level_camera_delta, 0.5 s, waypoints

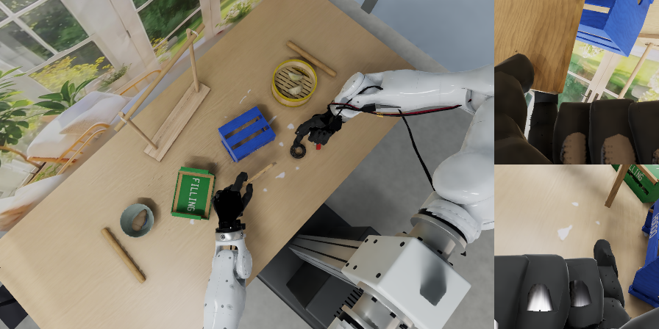R 184 995 277, -91 -9 -40, -2 -97 26, 52, tips -19 -123 181, -11 -196 186, 3 -140 115, 13 -136 104, 23 -130 90. L 16 943 139, 73 32 61, -60 -14 79, 6, tips -17 143 178, -18 170 181, -9 137 114, 2 136 103, 13 133 91. Camera 1130, 1 98 20, 100 -1 0

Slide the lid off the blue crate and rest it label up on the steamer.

R460503451466520489484t507494498i506509498r500500500l500500500 L513502482510516538494t500500500i500500500
